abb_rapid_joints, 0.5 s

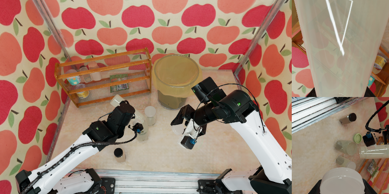R joints 37 82 104 -91 -28 -112, 169 -76 331, 1 57 -82, 42 74 52, 54. L joints -45 65 61 -37 -39 106, 296 159 270, 87 3 -49, -38 68 -63, 54. Camera -97 33 919, 57 3 -82, 2 -100 -2
T_ROB_R: MoveAbsJ [37.1,81.8,104.5,-90.6,-27.9,-111.8], vmax, fine, tool0;
T_ROB_R: g_MoveTo 53.8;
T_ROB_L: MoveAbsJ [-44.9,64.5,61.2,-36.7,-39.3,106.1], vmax, fine, tool0;
T_ROB_L: g_MoveTo 54.0;

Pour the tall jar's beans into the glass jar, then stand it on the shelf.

T_ROB_R: g_MoveTo 37.1;
T_ROB_L: MoveAbsJ [-45.2,60.8,61.7,-46.7,-23.0,83.0], vmax, fine, tool0;
T_ROB_L: g_MoveTo 37.4;
